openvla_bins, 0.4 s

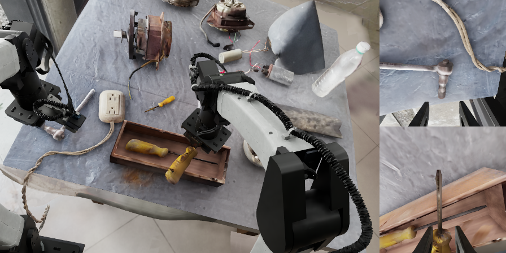R 24 47 720, -16 48 86, 78 60 -18, 28. L -346 -17 675, -17 46 87, -34 80 -49, 38. Camera 717, 17 -46 -87

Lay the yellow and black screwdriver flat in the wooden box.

127 130 131 128 128 128 73 128 128 128 128 128 128 102
